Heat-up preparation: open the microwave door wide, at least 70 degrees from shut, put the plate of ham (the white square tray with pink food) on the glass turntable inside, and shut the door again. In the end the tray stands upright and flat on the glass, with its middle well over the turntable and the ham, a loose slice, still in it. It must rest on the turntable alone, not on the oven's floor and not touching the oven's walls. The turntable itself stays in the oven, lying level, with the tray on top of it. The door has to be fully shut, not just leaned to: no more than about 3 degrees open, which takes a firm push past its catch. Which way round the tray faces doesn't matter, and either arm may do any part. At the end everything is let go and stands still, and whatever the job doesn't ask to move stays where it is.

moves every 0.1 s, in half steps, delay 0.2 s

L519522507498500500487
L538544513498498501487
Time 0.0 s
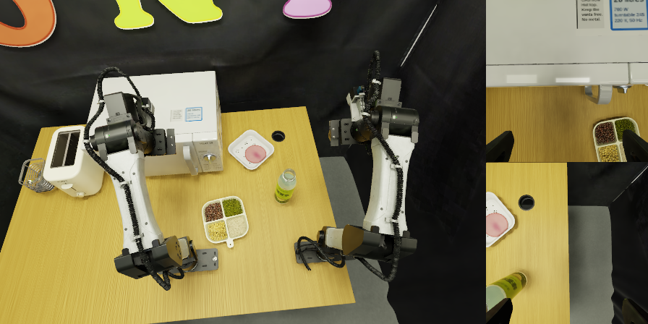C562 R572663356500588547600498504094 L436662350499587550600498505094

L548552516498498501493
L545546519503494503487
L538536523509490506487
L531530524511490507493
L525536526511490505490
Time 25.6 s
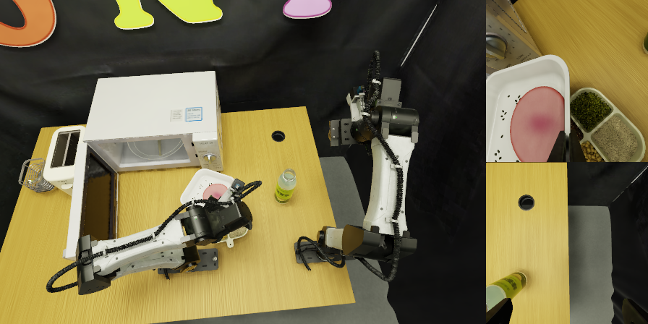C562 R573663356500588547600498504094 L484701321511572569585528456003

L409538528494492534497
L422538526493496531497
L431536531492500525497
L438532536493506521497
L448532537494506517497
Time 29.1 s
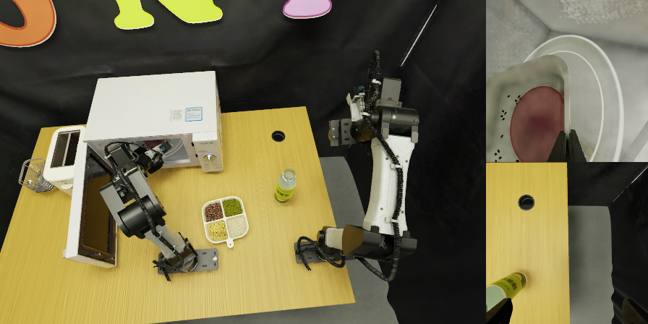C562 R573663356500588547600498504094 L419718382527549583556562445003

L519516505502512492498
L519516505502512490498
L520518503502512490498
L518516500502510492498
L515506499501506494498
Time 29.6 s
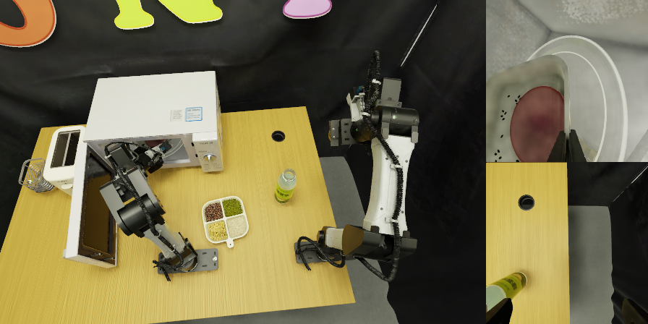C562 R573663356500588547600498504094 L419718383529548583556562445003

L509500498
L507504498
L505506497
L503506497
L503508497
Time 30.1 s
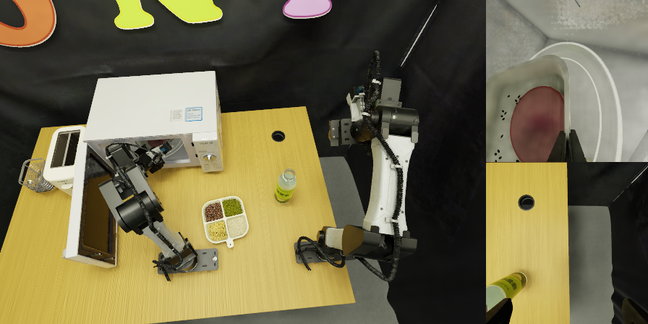C562 R573663356500588547600498504094 L420719383533546583556562444003

L503508497
L503508497
L503506497
L503506497
L503506497
L500502498498500500514
L498496501498500500505
L497496503
L497496503
L495494505498500500509
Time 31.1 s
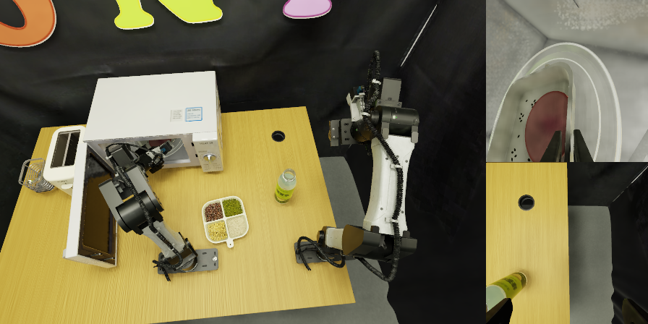C562 R573663356500588547600498504094 L421719383533545583556562444009

L493492504498500500509
L495492505498500500509
L495494505496500499505
L495496503
L495498503
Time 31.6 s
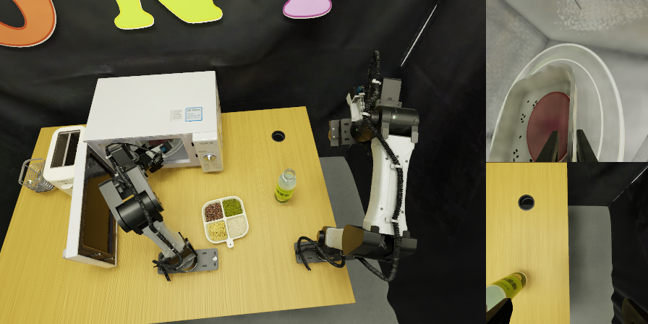C562 R573663356500588547600498504094 L420718383533545583555562444016

hold
hold
L499492485
L500480473
L502472449
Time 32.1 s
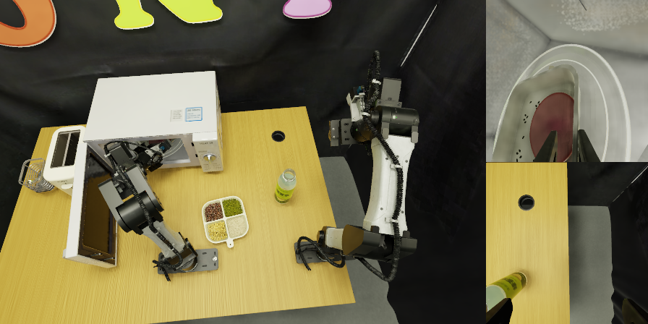C562 R573663356500588547600498504094 L420717384533545583555562444018

L507460430
L508460407
L514474400
L518486408495502497500
L519498437495502497500
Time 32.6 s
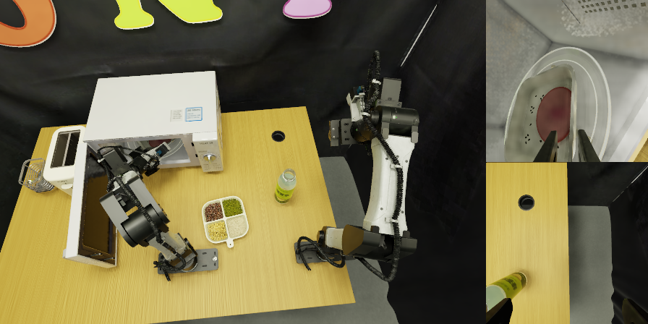C562 R573663356500588547600498504094 L419711375532545583555563445018

L521498445493502496500
L521498447493502496500
L517494446493500496500
L515494448495500497500
L517498455495502495500
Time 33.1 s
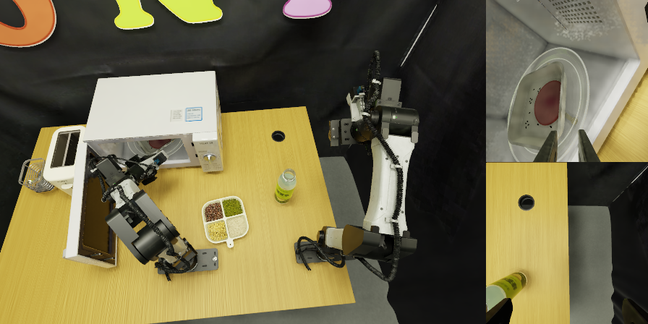C562 R573663356500588547600498504094 L420708366532547582554563444018

L518502459493502494500
L517502463495502495500
L517498465495500495500
L514494466
L513494470
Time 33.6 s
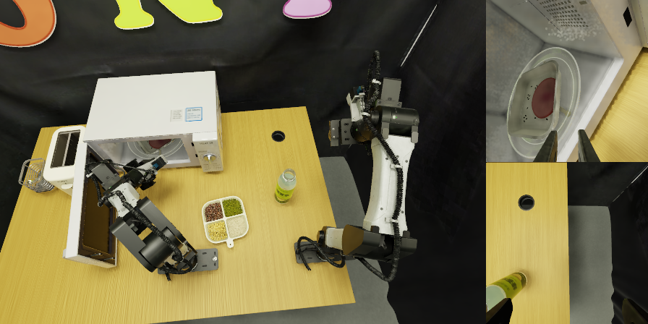C562 R573663356500588547600498504094 L421706360532548581554561442018

L512498476
L511500482
L510500484
L510500486
L510498486
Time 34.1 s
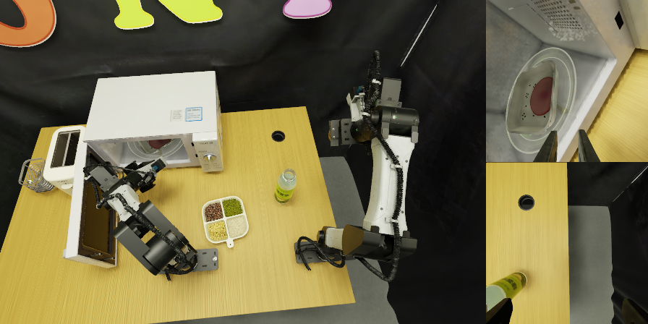C562 R573663356500588547600498504094 L421706358533549581554560441018

L509500488
L509504490
L506506493
L503506497
hold
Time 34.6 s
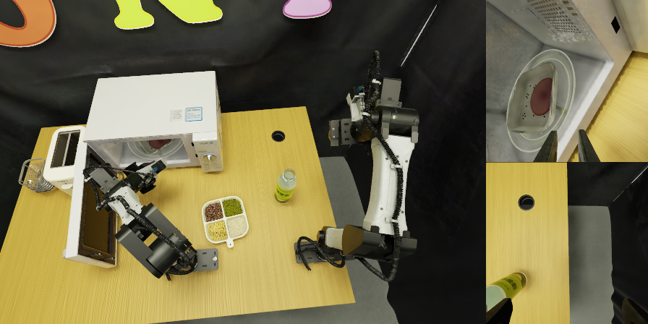C562 R573663356500588547600498504094 L422705357533548581554561442018

hold
hold
hold
L472470487491488502481
L447442473483474504481
L421414462476462507495
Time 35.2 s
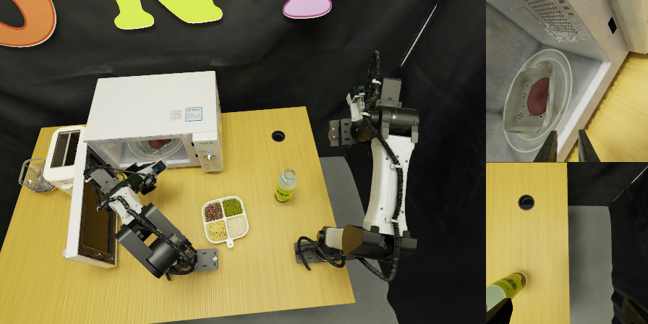C562 R573663356500588547600498504094 L422705356533549581556559441012

L408402455471458509500
L411414444464454504500
L415426434459452498500
L418432429456450496500
L419436427456450494500
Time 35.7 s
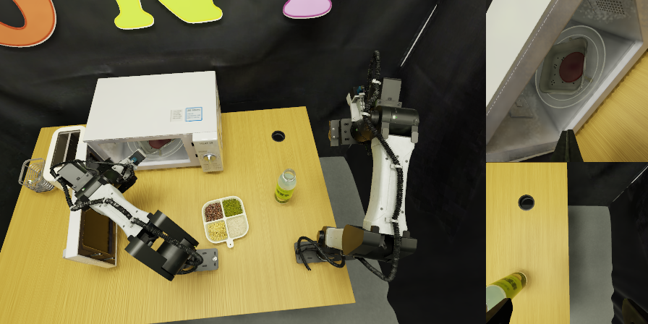C562 R573663356500588547600498504094 L406686350512557581564558450000

L413448424455448491500
L412460419455448489500
L416478420456452487500
L422492424460456488500
L434504433464462489500
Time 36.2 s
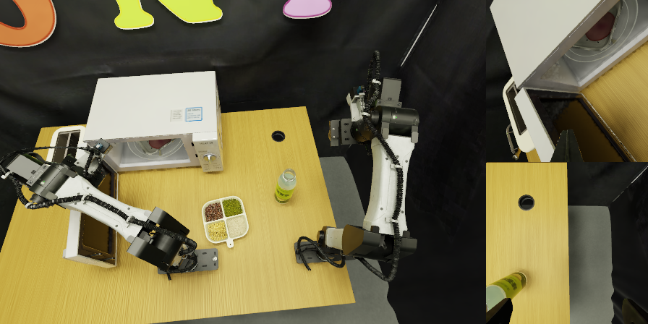C562 R573663356500588547600498504094 L389669338489571570576551460000

L433516435464464489500
L428522433463464491500
L428524440467466492500
L432544442469468493500
L435558445469470493500
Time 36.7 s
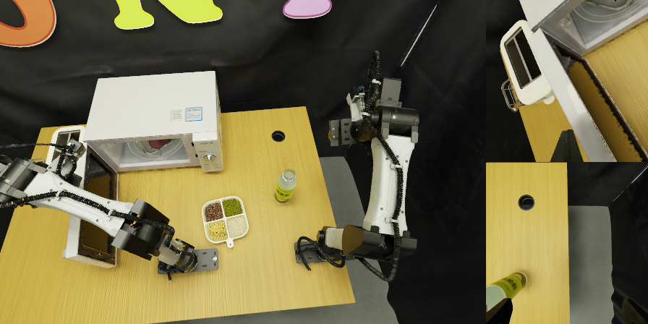C562 R573663356500588547600498504094 L376667327480582554586541469000

L447552454474476496500
L457566465478482497500
L467578476482486498500
L479570485487488501500
L484542490491490510500
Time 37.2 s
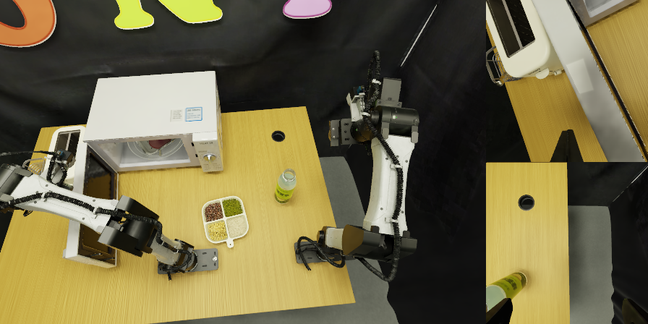C562 R573663356500588547600498504094 L370676320481589542591532475000

L499510494496492516500
L516494494498492516500
L529488491503494515500
L537490492505494514500
L553494494512496511500
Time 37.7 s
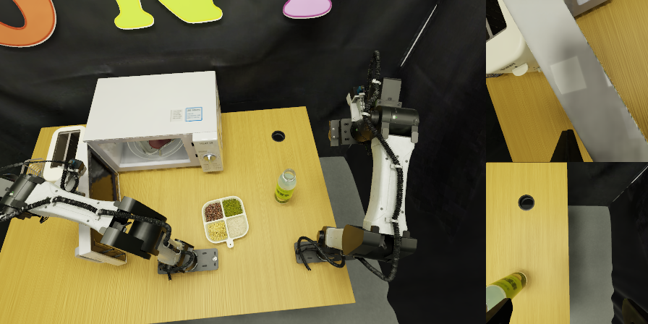C562 R573663356500588547600498504094 L374685318481590540593530477000

L566494499519498509500
L549494503517500508500
L551492510521500507500
L554494517523500506500
L553496519523500506500
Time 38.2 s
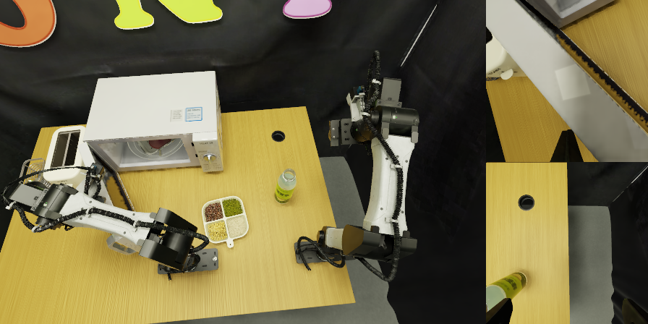C562 R573663356500588547600498504094 L387685316478586545591535479000

L556488526527500507500
L558488532529500507500
L553488535530500505500
L558488543532502504500
L557486547534502502500
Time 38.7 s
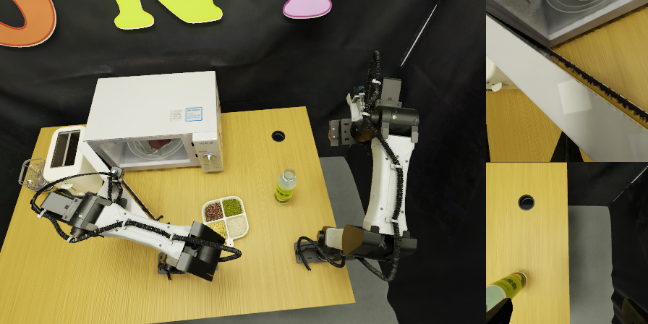C562 R573663356500588547600498504094 L402686318477578558591539484000

L548486547532502504500
L549484551534500502500
L548480559537500501500
L540480557535498500500
L535476562535496498500
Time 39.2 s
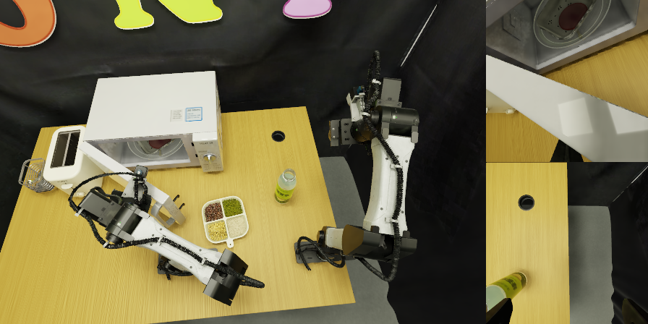C562 R573663356500588547600498504094 L418687325481567572590541486000

L527474568537492499500
L515474565535488500500
L510466570539484501500
L502458579543480500500
L497454573543480502500
